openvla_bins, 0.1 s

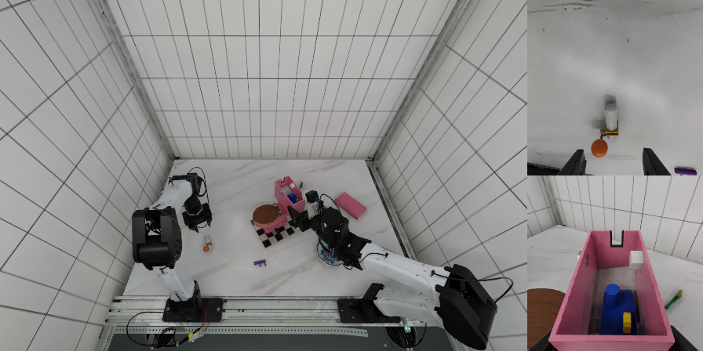R 129 108 785, -48 -48 74, 87 -36 33, 77. L -247 210 872, 10 76 65, 89 -37 29, 45. Camera 882, 0 -64 -76

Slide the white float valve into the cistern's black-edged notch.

128 128 128 128 128 128 212 128 128 128 127 129 128 121
